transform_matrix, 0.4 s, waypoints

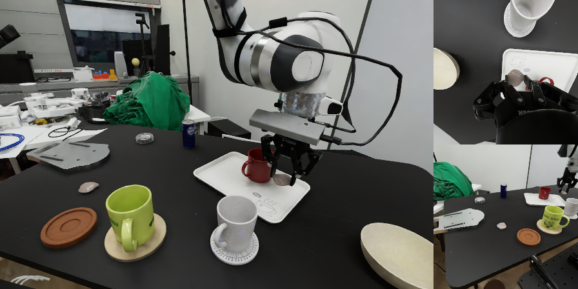R 500 -341 95, 0 3 -100, 48 88 2, 50. Camera 33 -261 392, 89 17 -43, 20 -98 3
matrix: -0.880 0.475 -0.004 0.500 0.475 0.880 0.026 -0.341 0.016 0.021 -1.000 0.095; gripper: 0.050

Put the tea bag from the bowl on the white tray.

matrix: -0.865 0.502 -0.007 0.579 0.502 0.865 -0.001 -0.198 0.005 -0.004 -1.000 0.115; gripper: 0.010
